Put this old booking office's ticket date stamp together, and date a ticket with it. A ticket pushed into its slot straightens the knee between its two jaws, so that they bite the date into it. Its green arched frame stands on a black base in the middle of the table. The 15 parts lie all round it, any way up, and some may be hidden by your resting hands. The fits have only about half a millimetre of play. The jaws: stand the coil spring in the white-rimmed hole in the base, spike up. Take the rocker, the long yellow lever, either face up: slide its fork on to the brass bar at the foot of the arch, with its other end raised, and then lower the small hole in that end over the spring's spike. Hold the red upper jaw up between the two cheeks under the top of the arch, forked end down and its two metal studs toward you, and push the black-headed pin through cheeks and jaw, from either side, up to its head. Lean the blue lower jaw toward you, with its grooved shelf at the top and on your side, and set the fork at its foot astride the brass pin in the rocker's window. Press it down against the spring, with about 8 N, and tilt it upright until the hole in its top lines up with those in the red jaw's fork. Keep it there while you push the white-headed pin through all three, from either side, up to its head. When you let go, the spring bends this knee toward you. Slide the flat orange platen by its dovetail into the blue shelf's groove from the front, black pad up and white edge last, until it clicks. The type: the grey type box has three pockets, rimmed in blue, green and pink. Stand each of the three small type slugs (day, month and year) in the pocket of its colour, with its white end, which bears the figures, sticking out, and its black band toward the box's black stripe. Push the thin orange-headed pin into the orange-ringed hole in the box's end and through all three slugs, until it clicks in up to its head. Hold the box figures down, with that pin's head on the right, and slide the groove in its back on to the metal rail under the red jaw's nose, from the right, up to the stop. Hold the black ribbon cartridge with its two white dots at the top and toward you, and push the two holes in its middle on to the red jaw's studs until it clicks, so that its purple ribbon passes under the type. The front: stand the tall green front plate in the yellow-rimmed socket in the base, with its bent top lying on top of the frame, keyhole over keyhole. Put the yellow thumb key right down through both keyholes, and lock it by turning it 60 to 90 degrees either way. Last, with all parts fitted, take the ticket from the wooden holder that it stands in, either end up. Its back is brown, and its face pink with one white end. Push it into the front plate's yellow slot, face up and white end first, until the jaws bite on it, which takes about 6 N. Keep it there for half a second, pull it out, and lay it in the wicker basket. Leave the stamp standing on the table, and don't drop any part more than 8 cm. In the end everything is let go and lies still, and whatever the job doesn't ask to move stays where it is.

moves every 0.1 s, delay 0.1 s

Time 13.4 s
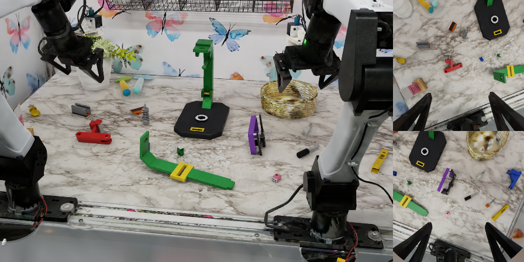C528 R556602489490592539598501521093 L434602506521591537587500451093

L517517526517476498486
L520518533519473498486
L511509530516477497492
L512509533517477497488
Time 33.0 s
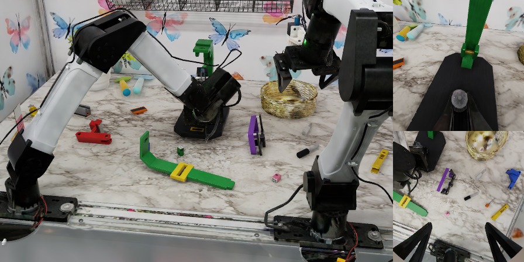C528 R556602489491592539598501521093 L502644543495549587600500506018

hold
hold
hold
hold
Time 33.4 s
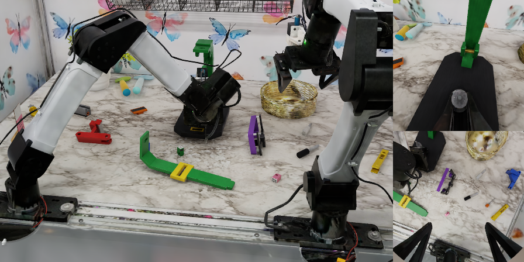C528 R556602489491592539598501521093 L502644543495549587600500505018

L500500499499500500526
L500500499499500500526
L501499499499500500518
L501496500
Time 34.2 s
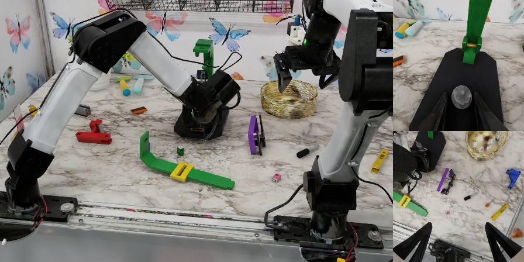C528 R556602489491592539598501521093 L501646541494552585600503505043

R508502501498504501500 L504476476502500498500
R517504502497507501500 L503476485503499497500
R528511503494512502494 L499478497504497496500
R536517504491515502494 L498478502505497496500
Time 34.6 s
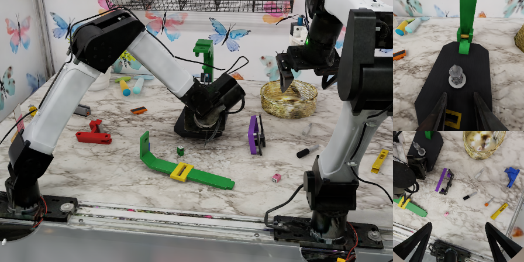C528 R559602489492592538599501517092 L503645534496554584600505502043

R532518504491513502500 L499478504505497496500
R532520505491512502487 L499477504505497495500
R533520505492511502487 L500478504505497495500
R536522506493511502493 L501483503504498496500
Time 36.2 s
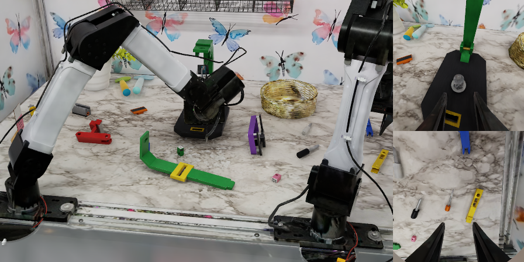C528 R603634496498600509593505463049 L502639535496550587600500505043

R526517504494512500500 L500502499
R518510502496509500500 L500502500
R516509500496508500500 L500502500
R514509499495508500500 L500502500
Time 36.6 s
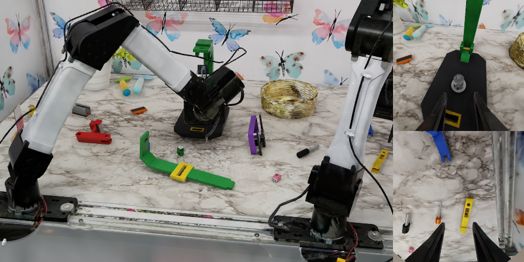C528 R610639498499600505589504454049 L502639535496550587600500505043

R514510499495508500500 L500502499
R512511498494508501500 L500502500
R511509496495507501500 L500502500
R510508497495506500500 L500502500
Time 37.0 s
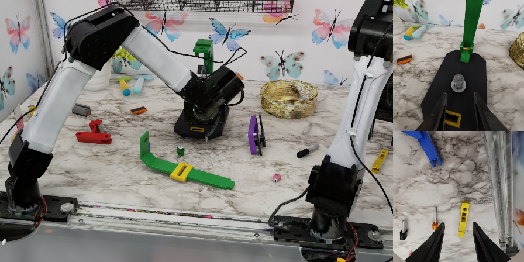C528 R612642499499600503586502449049 L502639535496550587600500505043

R509509496495506501500 L500502499
R509510497495505501500 L500502500
R508508496496504501500 L500502500
R507505495496503500500 L500502500
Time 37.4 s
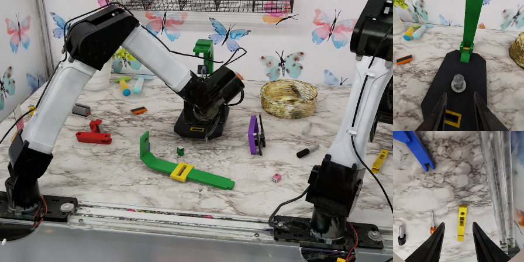C528 R614644500499600501584502446049 L502639535496550587600500505043

R506503496497503500500 L500502499
R505502496497502500500 L500502499
R505502497497502500500
R504502497497502500500
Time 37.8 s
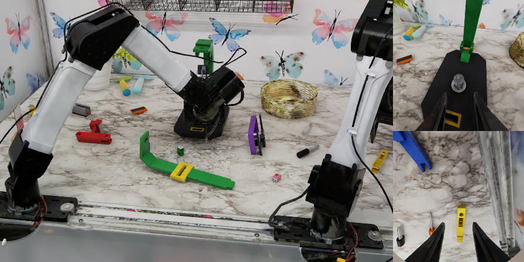C528 R614644499499600501584501446049 L502639535496550587600500505043

R503503496497502501500
R501502495497502501500
R499501495
R499500497
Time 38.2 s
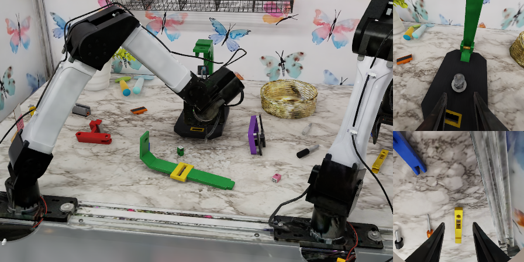C528 R616645499499600499583500444049 L502640535495550587600500505043

hold
hold
hold
hold
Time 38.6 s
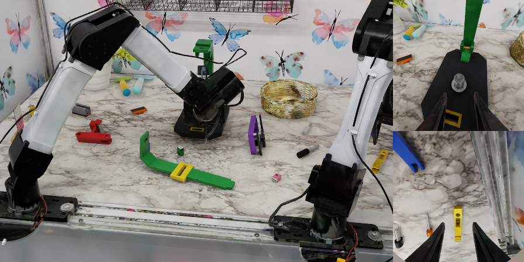C528 R616645498499600498583500444049 L502640535496550587600500505043

R499504501
R498507501500499500500
R498511501
R499513500
R499513500
R499514498
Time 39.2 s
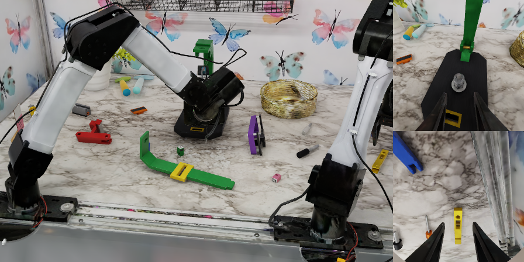C528 R616646499499600498583500444049 L502640535496550587600500505043

R499514499
R499512499
R498512499
R498512499
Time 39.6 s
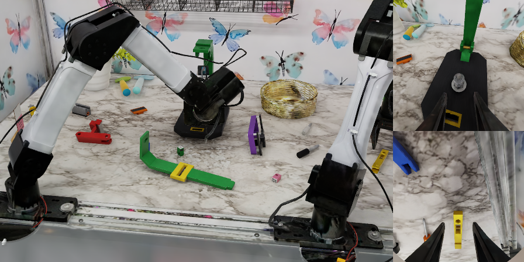C528 R616648499499600498583500444049 L502640535496550587600500505043

R498511498
R498509498
R498507498
R498506498
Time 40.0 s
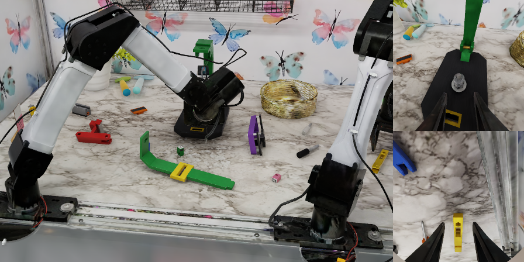C528 R616650499499600498583500444049 L502640535496550587600500505043

R498506498
R498506498
R498505498
R500503500
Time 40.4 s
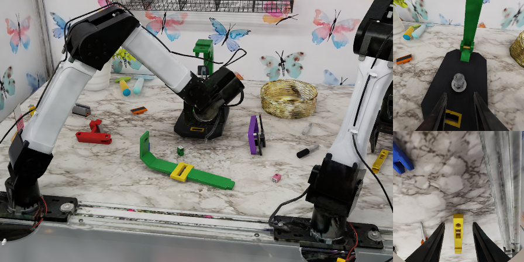C528 R615651498499600498583500444049 L502640535496550587600500505043

hold
hold
hold
hold
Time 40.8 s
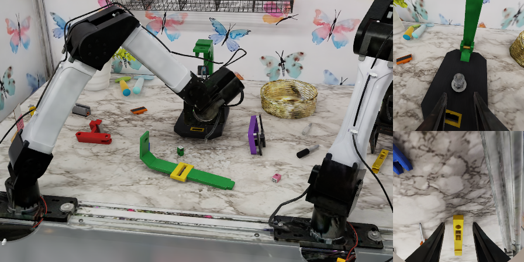C528 R615651498499600498583500444049 L502640535496550587600500505043

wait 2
R500500499499500500460
R500499500499500500460
R500499499500500500479
R500499500500500500493
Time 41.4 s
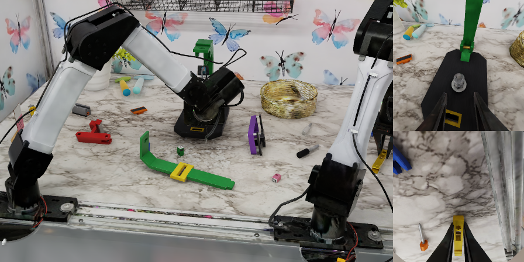C528 R615651498499600498583500444016 L502640535496550587600500505043

R500499500500500500493
R499499500500499500493
R500496500
R499492500
R499484500
R500475501
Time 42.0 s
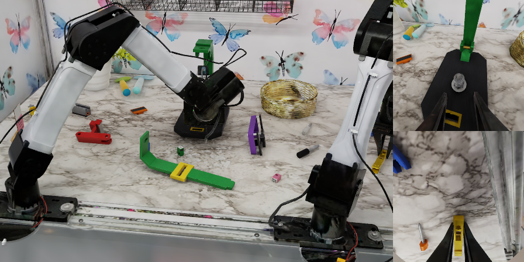C528 R615651498499600497583500444016 L502640535496550587600500505043

R501471502
R501470502
R499476501
R499479500
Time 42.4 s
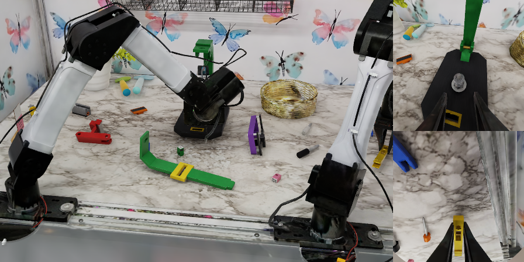C528 R615648498497600496583500444016 L502640535496550587600500505043

R500482502
R501482503503500498490
R502482504503500497490
R502482505503500497490
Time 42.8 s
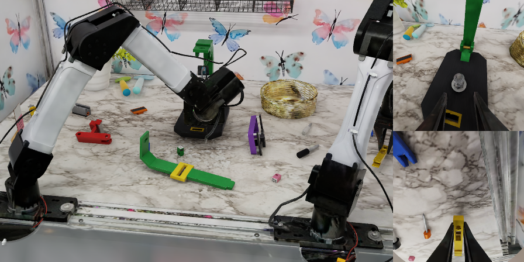C528 R615647497497600494583500444016 L502640535496550587600500505043

R502485505503500498490
R501490503
R499498501
R497502500
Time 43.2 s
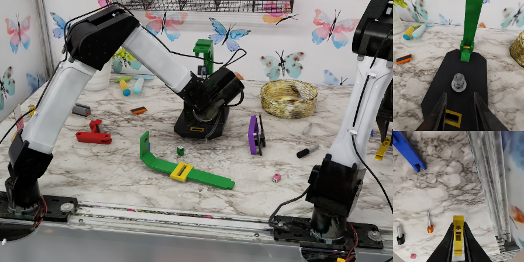C528 R616642498499600497583499444016 L502640535496550587600500505043

R498502500
R499502500
R499502500
R499502500
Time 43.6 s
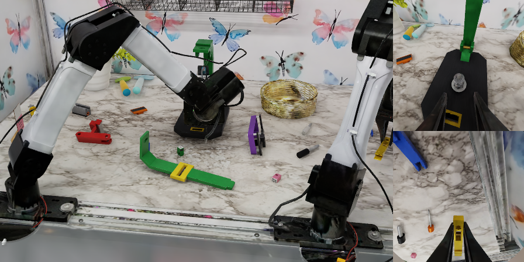C528 R615642498499600497583499444016 L502640535496550587600500505043

R500502500
R500502500
R500502500
R500502500
R500502500 L500496498501502504500
L499492496503504507500
L498484492506508512500
L497475488509511516500
L499463485512513517500
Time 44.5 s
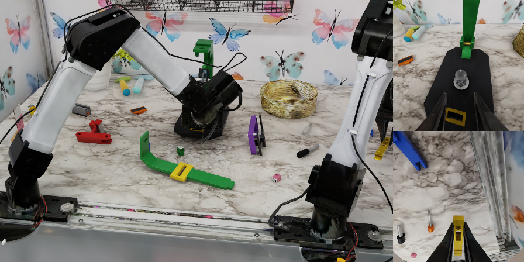C528 R615642498499600497583499444016 L500642533495550587600509500043

L502452486515513516500
L501450486516513515500
L499454486516513516500
R491498501501496500490 L498458485515513517495
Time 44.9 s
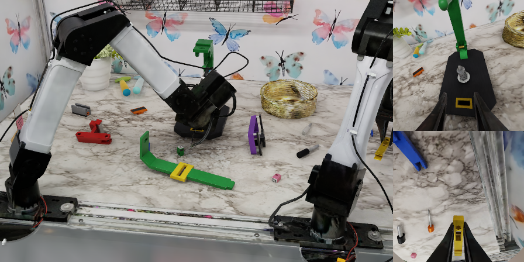C528 R615642498499600497583499444016 L499635527501541591595528486043

R482495502502491501490 L499459485515513517495
R469490502503486502490 L500460485514512515495
R460484502505482502490 L500462486514511513500
R461478503507483502490 L500465488512510511500
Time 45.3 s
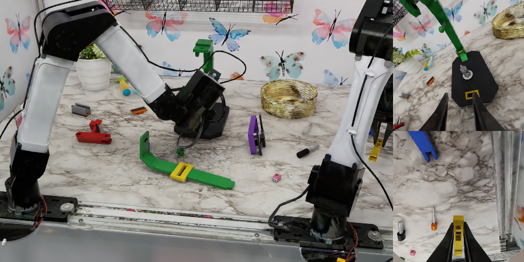C528 R610643498497600496587500451016 L497629522507533594584548477037

R460477504507483502490 L500467489511509510500
R459480503506483503490 L500468488511509509500
R455483500504483504490 L501469487511509508500
R466488498503488503490 L502473491509506505500
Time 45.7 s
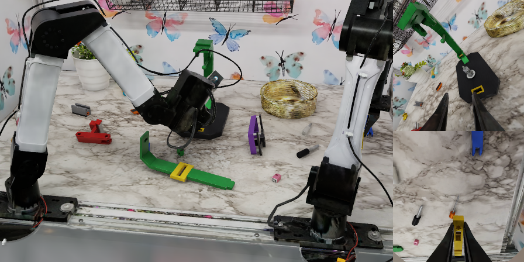C528 R597637501497600501594504467016 L496625518513527595574562472037

R466487497503489503490 L502474491508506504494
R464487497503488503490 L501473490508507505495
R456485497503486503490 L498474486509508507500
R466487497503489503490 L501475490507507504500
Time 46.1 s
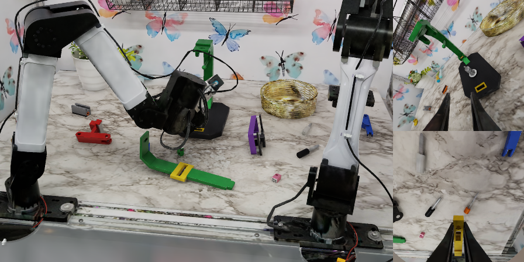C528 R586634502495600503598506479016 L494623516518523596565571471032

R466487496503490503490 L502476490508507504500
R465488496503490503490 L502477489508508505500
R458487496503488503490 L501478486508510506500
R466489497502491503490 L504479489506509503500
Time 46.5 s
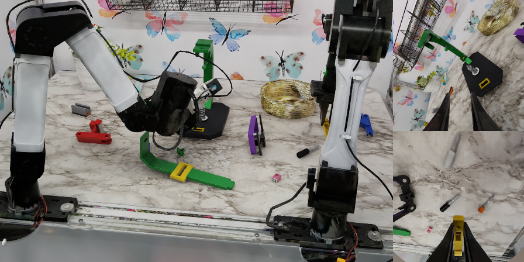C528 R575631503493600505599508491016 L493620513521519596555579472032

R467488496502492504490 L505477489507509503495
R465488496502492504490 L505478488507510504495
R459485498503490503490 L503480485508511506500
R466486498503492503490 L504480489506509503500
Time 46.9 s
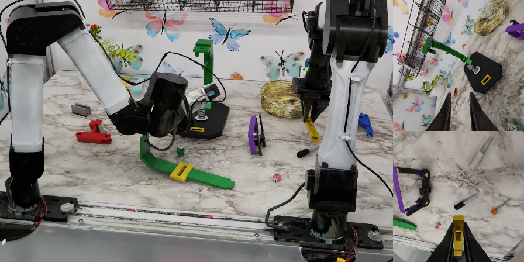C528 R564629503490599504599510504016 L492619510527517595545585472027

R467485500504493504490 L505480489507509503500
R467484502505493504490 L505480489507510504500
R460481504506491504490 L503481486508511507500
R467482503505493503490 L505481489506509504500
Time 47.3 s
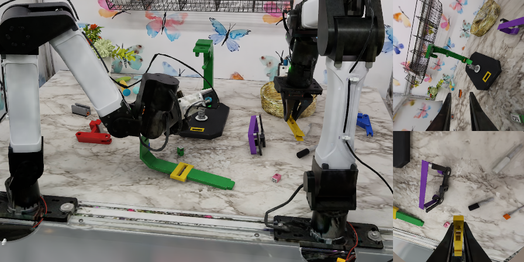C528 R553628502488599503598511514016 L491617507532516593534590473027

R467481504505493504490 L505481489506510503500
R466482503505493504490 L505483488507511504500
R460482504505491504490 L503485486508512507500
R467486502504493504490 L505484488506510504500
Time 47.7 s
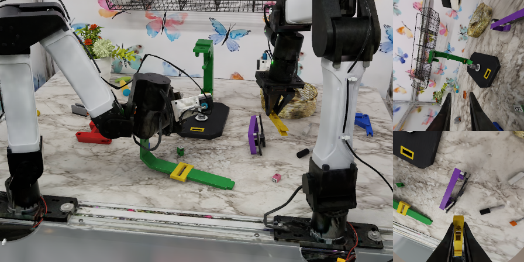C528 R542624503486599506596512525016 L490616505537515592523594476027

R468487503503493504490 L506483489506510503500
R466490503502492503490 L506483489507510504500
R459489505503490503490 L504486487508511507500
R466492503502492503490 L505486489506509504500
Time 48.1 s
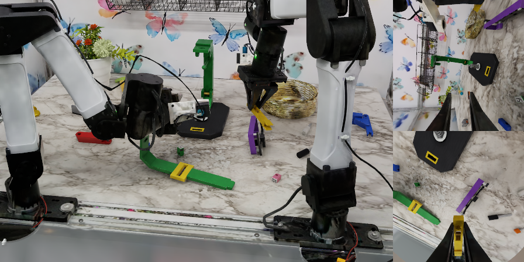C528 R531621504483598507592513536016 L489616502543514589512597479027

R468492502502492504490 L505485490506510504500
R466491503502491504490 L505486491507510504500
R458490505503488504490 L504488490507511507500
R466492503502490504490 L504489492506509504500
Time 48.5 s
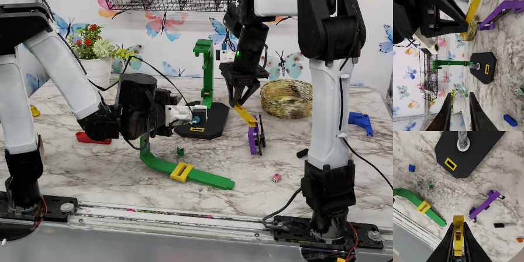C528 R520619505481598508588514546016 L489615500548514587500599483027

R466493502502490504490 L505488492506510504500
R465492502503488504490 L504490492507510506500
R459491504504485504490 L504491492507511507500
R456492503504482504490 L505491492508512508500
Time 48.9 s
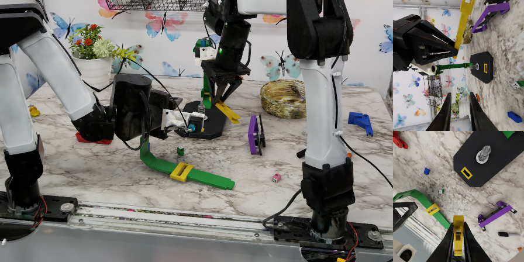C528 R509618505478597507582514555016 L489616498554515583490599488027

R461494503503483504490 L505492493508512508500
R469495503503485504490 L504494494507511508500
R476496501503487504490 L504494495506509507500
R479496501503487503490 L504494496505508505500
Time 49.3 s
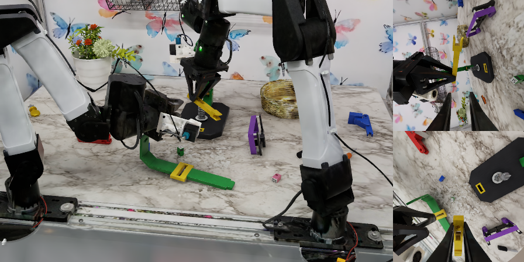C528 R497617507475597507572514568016 L489616496560517579478598496027

R481496501502488503490 L504494497505508504500
R483496502502489503490 L503495497504507504500
R485497501502491503490 L503494497504506503500
R489497500501493503490 L504492497503505501500
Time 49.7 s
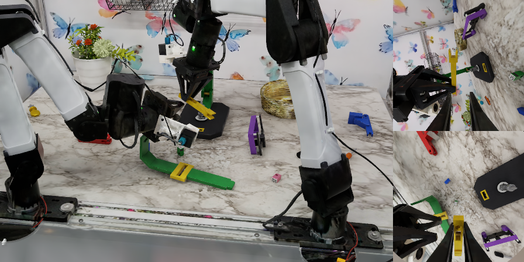C528 R492616507473596505565514575016 L489617496563518576471596501027

R488497500501494503490 L503494498502504500500
R488498501501494503490 L503495499502504499500
R487498501501495503490 L503496499502504499500
R489498501501496503490 L503495499502503498500
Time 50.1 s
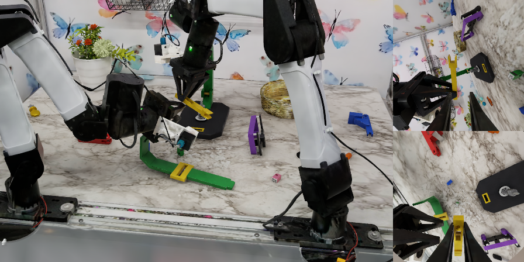C528 R490616507473596505562514577016 L489618496564519574467595503027

R492498500501497503490 L504493499501502497500
R494497501501497503490 L504491499501502496500
R494497501501497503490 L504490499501502496500
R494497501501498503490 L504490499501502496500
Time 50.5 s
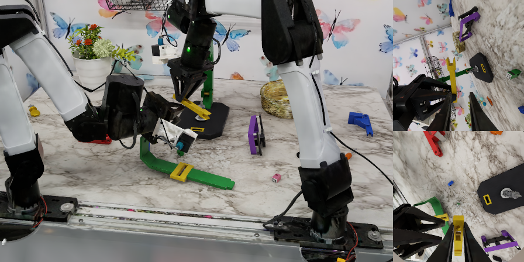C528 R489617507473596504561514578016 L489619496564520574466594504027

R494497501501498503490 L504490499501502496500
R495497502501498502490 L503491499501501496500
R496497502 L502492500501501496500
R496498502 L502493500500501497500
